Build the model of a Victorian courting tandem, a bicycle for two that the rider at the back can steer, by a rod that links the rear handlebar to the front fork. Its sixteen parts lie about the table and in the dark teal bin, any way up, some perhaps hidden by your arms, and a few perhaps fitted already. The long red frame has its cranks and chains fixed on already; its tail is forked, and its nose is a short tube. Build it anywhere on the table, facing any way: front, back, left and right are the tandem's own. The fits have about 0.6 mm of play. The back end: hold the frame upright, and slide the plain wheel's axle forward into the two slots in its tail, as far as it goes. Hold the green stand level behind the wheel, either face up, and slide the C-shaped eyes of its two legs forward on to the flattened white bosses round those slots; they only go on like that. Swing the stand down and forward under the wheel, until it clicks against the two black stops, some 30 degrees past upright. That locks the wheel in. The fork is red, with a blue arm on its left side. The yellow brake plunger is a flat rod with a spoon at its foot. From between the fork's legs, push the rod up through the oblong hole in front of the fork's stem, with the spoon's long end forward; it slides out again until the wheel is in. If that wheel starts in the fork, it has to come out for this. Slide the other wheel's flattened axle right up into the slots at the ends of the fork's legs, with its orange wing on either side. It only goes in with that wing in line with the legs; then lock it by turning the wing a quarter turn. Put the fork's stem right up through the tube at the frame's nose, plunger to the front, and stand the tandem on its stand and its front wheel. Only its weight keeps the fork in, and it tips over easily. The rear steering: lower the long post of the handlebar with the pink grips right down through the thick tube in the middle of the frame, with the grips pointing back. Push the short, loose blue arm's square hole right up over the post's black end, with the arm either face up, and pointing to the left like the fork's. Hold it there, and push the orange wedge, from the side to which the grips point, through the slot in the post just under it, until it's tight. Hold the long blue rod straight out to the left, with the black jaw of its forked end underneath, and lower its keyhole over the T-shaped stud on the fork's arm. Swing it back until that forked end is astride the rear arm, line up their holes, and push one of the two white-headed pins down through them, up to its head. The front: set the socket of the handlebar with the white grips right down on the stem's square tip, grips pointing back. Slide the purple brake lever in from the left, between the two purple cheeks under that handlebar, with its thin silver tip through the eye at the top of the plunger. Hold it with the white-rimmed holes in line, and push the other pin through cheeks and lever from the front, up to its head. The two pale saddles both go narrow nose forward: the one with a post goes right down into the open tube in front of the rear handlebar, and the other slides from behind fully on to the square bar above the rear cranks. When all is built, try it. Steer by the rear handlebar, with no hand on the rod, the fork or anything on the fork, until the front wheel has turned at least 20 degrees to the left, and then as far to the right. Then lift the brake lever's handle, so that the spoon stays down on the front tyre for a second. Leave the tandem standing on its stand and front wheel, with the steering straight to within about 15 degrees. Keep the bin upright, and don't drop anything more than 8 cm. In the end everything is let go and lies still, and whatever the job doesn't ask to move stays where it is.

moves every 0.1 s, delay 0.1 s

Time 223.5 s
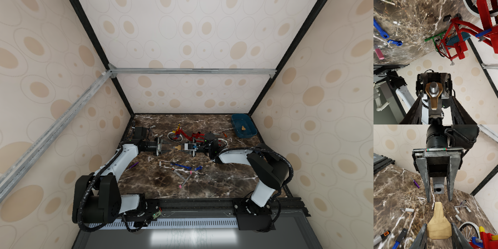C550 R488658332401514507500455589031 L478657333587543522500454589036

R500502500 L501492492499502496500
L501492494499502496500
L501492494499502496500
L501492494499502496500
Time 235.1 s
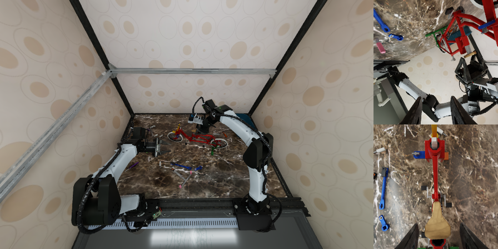C550 R515659365449585511518498598054 L478655331589540521500454589036

R501497499
R504494499
R506490498
R508487498
R511481498
R512477497
R515475497
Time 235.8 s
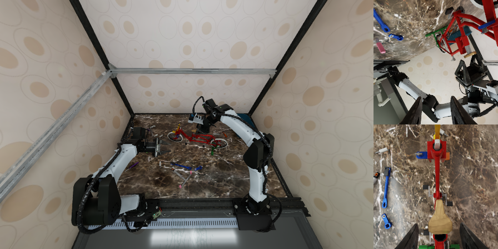C550 R516656364449585510518499598054 L478655331589540521500454589036

R517475496
R513482497
R509490496
R505496496
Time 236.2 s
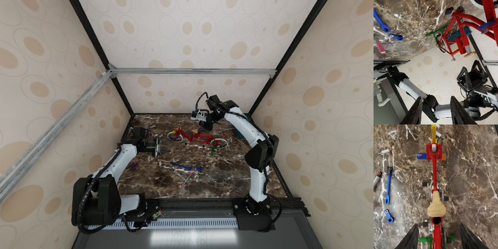C550 R520650364449585512519497598054 L478655331589540521500454589036

R503498497
R503497498
R503497499
R502497499
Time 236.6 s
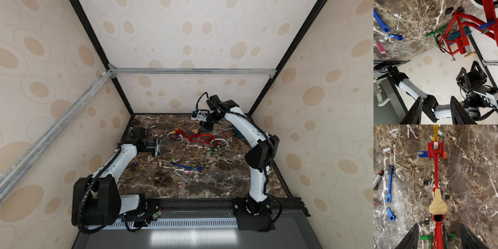C550 R521650363450586511518498598054 L478655331589540521500454589036

R501497500
R499498500
R499499500
R499500500
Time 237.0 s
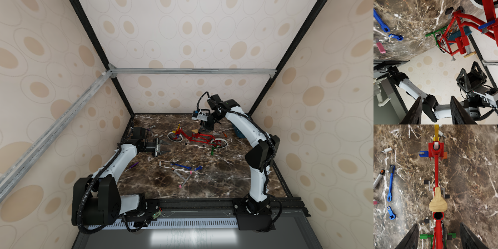C550 R521649363449585511517498598054 L478655331589540521500454589036

R500502500
R500502500
R500502500
R500502500
R500502500
R500502500
R506505506499504500500
R511508512499507500500
R520512520499511499500
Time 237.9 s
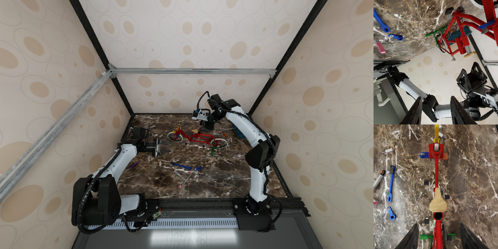C550 R522649364448585511518498598054 L478655331589540521500454589036

R525515525499515499500
R529517529500517499500
R532519531500519498500
R527514526501517498500
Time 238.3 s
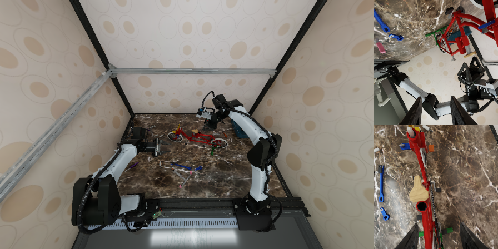C550 R531654371450585516532501595054 L478655331589540521500454589036

R529512527502518498500
R531514526502518498500
R532513526502518498500
R536512527503520498500
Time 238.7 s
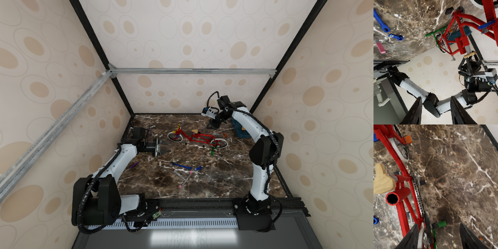C550 R538658377454586522545502589054 L478655331589540521500454589036

R537510526503520499500
R535510523503519499500
R538509523503519499500
R539508523504520498500
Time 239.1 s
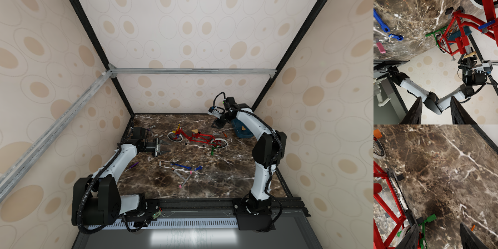C550 R551663383459586529561502579054 L478655331589540521500454589036

R537507521504519498500
R539508520504520498500
R541508519504520499500
R539507518504519499500
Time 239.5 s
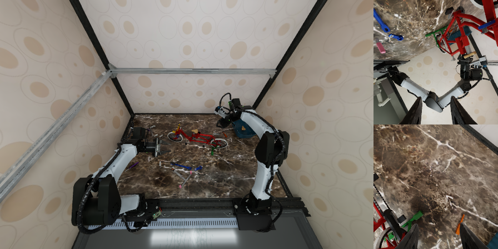C550 R563668388465587536574502567054 L478655331589540521500454589036

R541506517505520499500
R542506516505520498500
R539506514505519498500
R542506514505520498500
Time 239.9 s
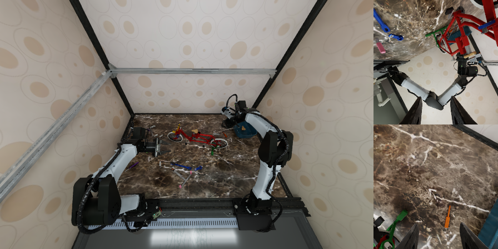C550 R573671391471587541583502555054 L478655331589540521500454589036

R544506513505521499500
R542505511505519499500
R544504510506520499500
R545504509506521498500
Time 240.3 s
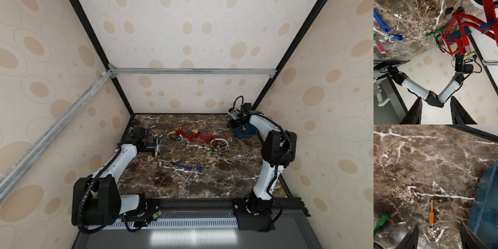C550 R587676393480586546593502538054 L478655331589540521500454589036

R541503508506519498500
R543503507506520498500
R546503505506521498500
R542503504506519498500
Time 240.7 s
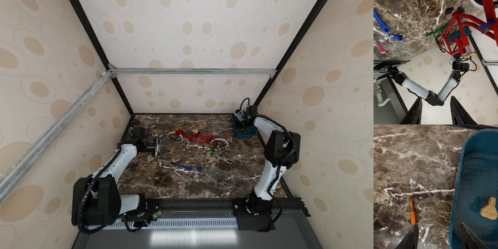C550 R599680392488586550598502521054 L478655331589540521500454589036

R544502502506520498500
R541501502507519498500
R535499502506516498500
R532498503506515497500
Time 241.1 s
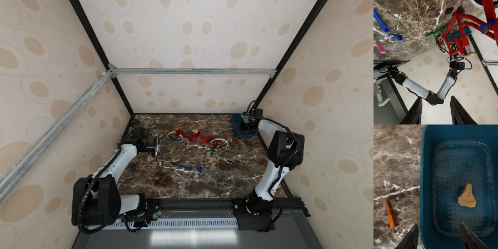C550 R610683391495585552600502507054 L478655331589540521500454589036

R527498504506513497500
R524500503506512497500
R522500502505511497500
R518499505505509497500
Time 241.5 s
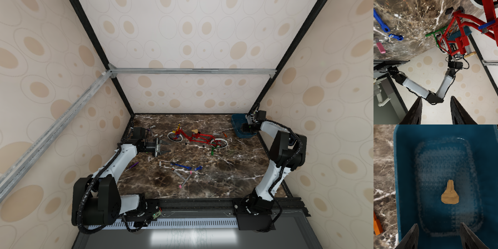C550 R617685390500584554600502496054 L478655331589540521500454589036

R513499508505507497500
R510502509504505497500
R509506509503504497500
R508509509502504498500
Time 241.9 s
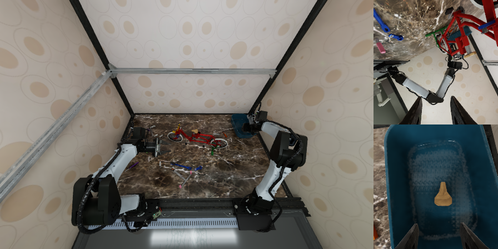C550 R619684392502583556600502493054 L478655331589540521500454589036

R509511509502504498500
R508512508501504498500
R508512507501504498500
R508510507501504498500
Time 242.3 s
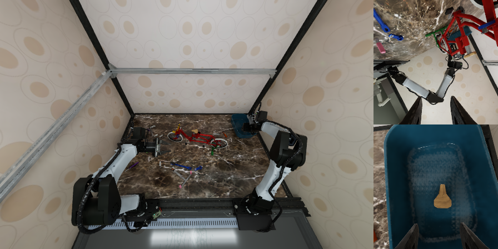C550 R619685392502583556600502493054 L478655331589540521500454589036

R507509507501504498500
R508509506501504498500
R507509506500504498500
R506508505500503498500
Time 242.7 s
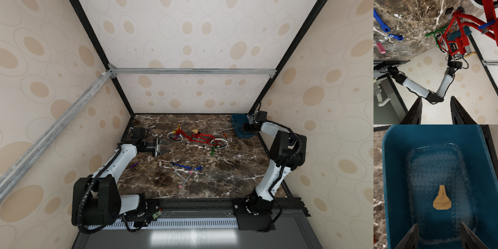C550 R620686393503582557600502492054 L478655331589540521500454589036

R505504504
R503498504
R502495504
R500496502
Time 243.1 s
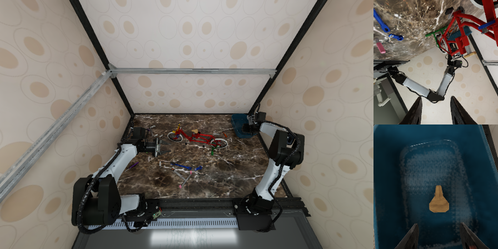C550 R621688394505582556599500490054 L478655331589540521500454589036

R500498501
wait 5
R499505502
R500511505
R500515508
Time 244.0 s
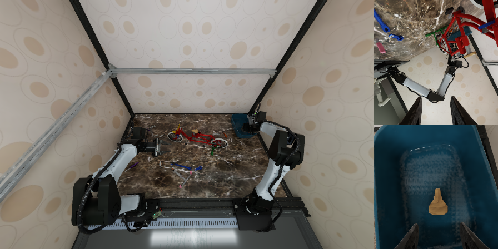C550 R621687395506582557599500490054 L478655331589540521500454589036

R499518509
R499514508
R499508508
R500505508
